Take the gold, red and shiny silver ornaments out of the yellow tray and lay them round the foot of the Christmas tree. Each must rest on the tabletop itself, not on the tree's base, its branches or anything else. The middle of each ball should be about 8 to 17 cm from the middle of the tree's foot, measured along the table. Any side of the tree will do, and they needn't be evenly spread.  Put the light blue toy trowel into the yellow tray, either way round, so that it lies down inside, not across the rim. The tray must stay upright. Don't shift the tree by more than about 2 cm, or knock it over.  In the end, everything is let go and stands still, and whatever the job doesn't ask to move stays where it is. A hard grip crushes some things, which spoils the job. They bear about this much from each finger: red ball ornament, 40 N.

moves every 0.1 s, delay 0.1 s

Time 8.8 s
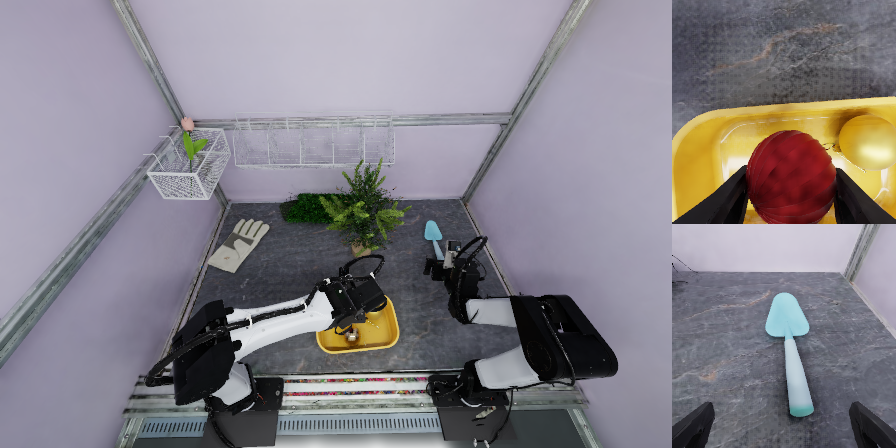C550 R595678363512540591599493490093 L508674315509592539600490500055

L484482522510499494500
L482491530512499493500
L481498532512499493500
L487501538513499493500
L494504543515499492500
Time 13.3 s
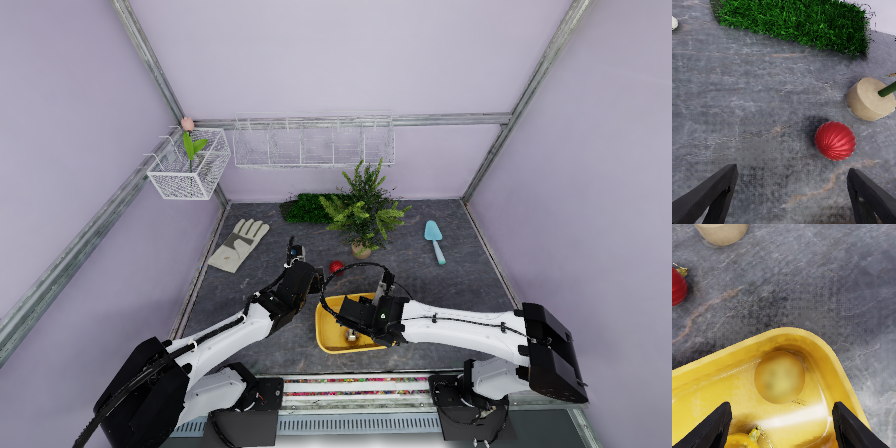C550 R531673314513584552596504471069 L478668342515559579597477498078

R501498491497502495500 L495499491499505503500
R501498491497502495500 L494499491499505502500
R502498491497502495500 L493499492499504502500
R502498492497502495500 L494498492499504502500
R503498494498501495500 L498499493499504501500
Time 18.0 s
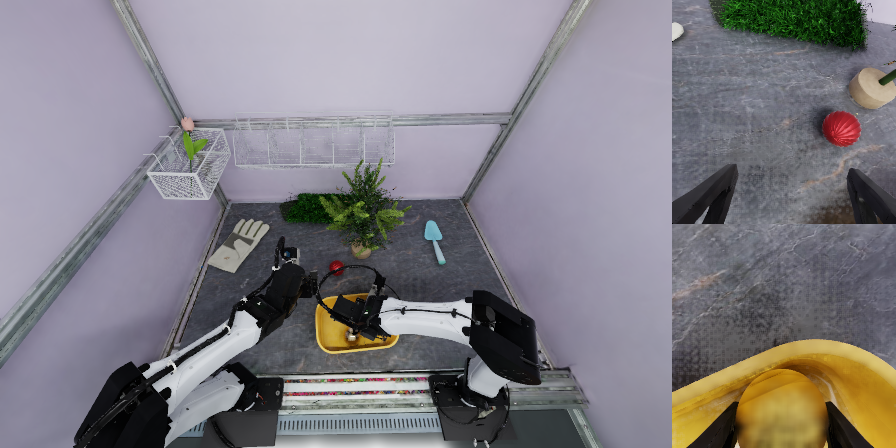C550 R530689319518585550595499468056 L474667339518560578598480493078

R501463495500498503500
R497451496502498506500
R494458497502498506500
R495472498501498504500
R498486497
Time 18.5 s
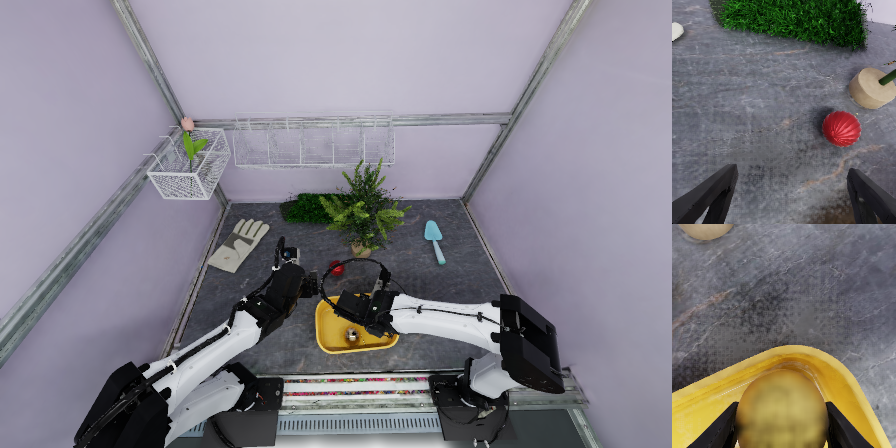C550 R531678319515585551595502468056 L474667339518560578598480493078

R498491496
R497491497
R496491498
R495491498
R495491499501499503500
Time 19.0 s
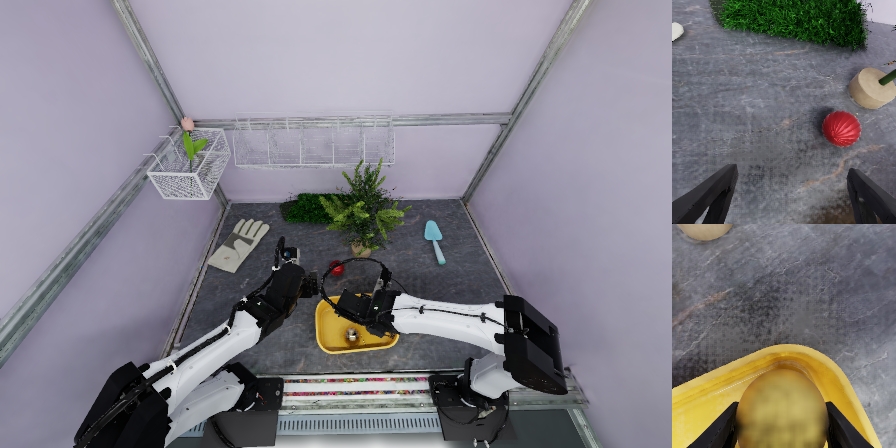C550 R532678318516585551595500469056 L474667339518560578598480493078

R496494499
R498498500
hold
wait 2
R505489505502499502500
R511476510505498505500 L499500501
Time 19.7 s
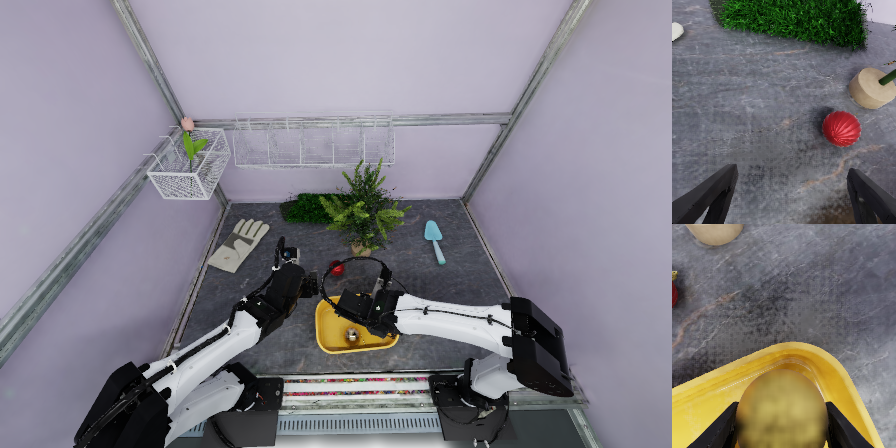C550 R531676318514585551595502470056 L474667339518560578598480493078

R520474520509496508500
R529479529512495509500
R529492529511494506500
R523500534512493505500
R516503538513492507500
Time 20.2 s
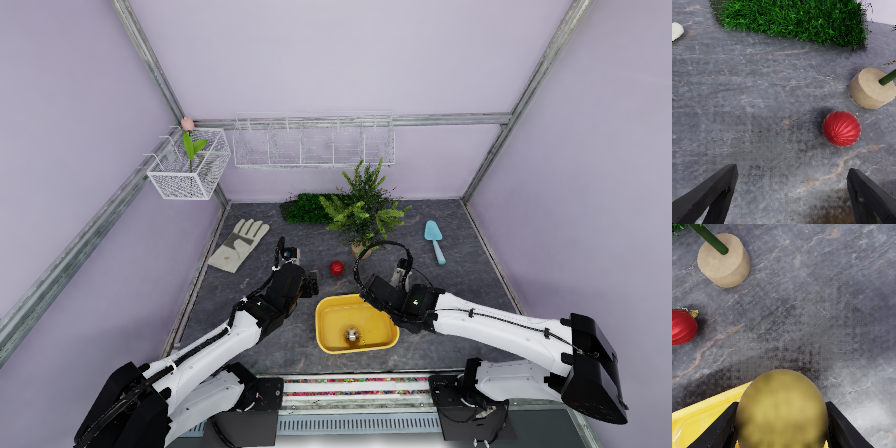C550 R542667326503579561595516475056 L474667339518560578598480493078

R513504536512493507500
R508506539511493507500
R502508542511492507500
R501512540510493507500
R499518541510493506500
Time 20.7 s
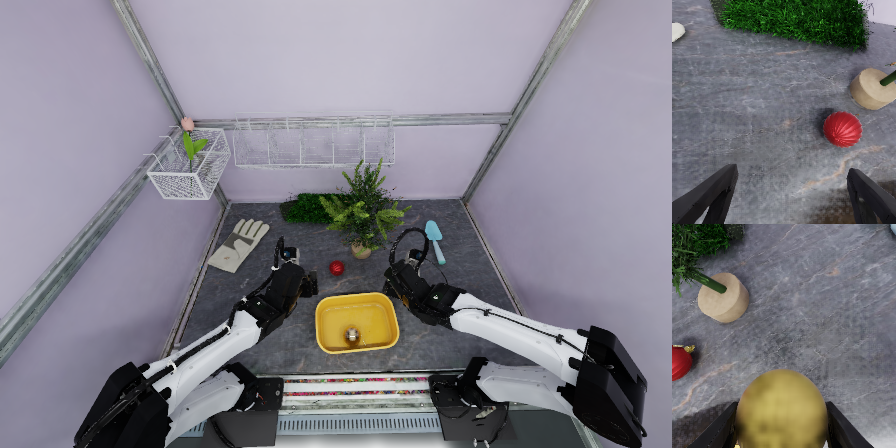C550 R550671340496573569595524480056 L474667339518560578598480493078

R495522541509492505500
R494522540509493505500
R493522538509493505500
R492521536509493505500
R492520531509494504500 L508502491494501502495
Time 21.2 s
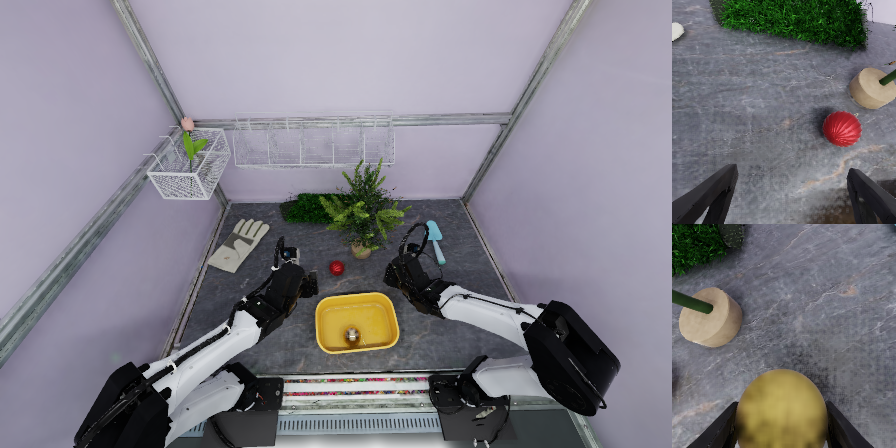C550 R551682352491569572596526486056 L474667339518560578598480493078

R492519526508495504500 L516503482488502503495
R493514519508495504500 L521504475483502504500
R495511516507496504500 L523503472480502504500
R497509511506497504500 L518507469479500505500
R497508509505498503500 L516511466477500506500
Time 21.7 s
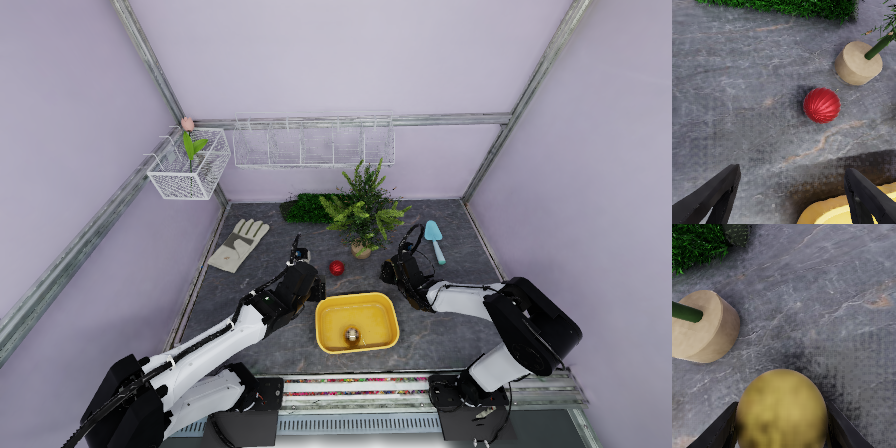C550 R549688359487566574596528492056 L483666333521572566598482489074

R498506506504499503500 L516512464477500507500
R500506504503499502500 L517511464476500507500
R501504503502499502525 L517510463476500506500
R501505502502499502525 L517510462476500506500
R503502497501500501515 L517510461476500506500
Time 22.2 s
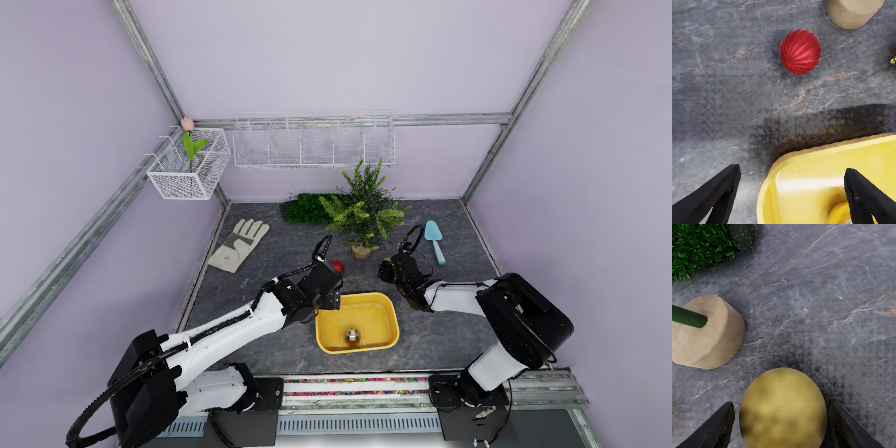C550 R548689360485564576595530494072 L492669323519586547598484489074

R504498492 L518510461476501507500
R505492485 L518509461477501507500
R505483482 L517509460477501507500
R505475479 L515508461478500507500
R505476477 L512507465479500507500
